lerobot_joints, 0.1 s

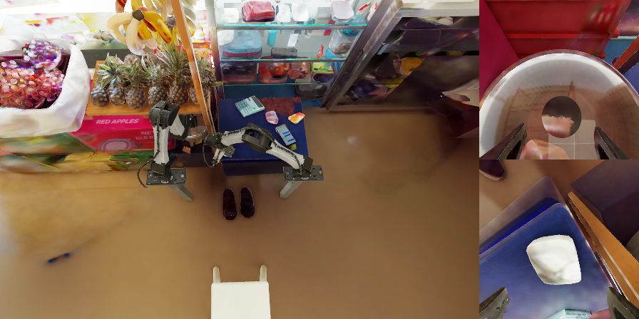R joints 69 154 107 -39 14 -80, 212 67 143, 24 -2 -97, 51 85 11, 93. L joints -17 132 37 57 -13 -9, 413 283 200, 79 -1 -61, -2 -100 0, 72. Camera -338 -14 1498, 33 -1 -94, -3 -100 0
{"right_j1.pos": 68.7, "right_j2.pos": 153.9, "right_j3.pos": 106.6, "right_j4.pos": -38.9, "right_j5.pos": 13.7, "right_j6.pos": -80.4, "right_grip.pos": 100, "left_j1.pos": -16.6, "left_j2.pos": 132.1, "left_j3.pos": 36.8, "left_j4.pos": 56.9, "left_j5.pos": -12.6, "left_j6.pos": -9.4, "left_grip.pos": 77}

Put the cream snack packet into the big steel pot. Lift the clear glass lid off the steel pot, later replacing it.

{"right_j1.pos": 69.6, "right_j2.pos": 158.7, "right_j3.pos": 113.1, "right_j4.pos": -45.0, "right_j5.pos": 14.7, "right_j6.pos": -84.5, "right_grip.pos": 100, "left_j1.pos": -16.7, "left_j2.pos": 132.6, "left_j3.pos": 37.0, "left_j4.pos": 57.5, "left_j5.pos": -12.9, "left_j6.pos": -9.7, "left_grip.pos": 77}
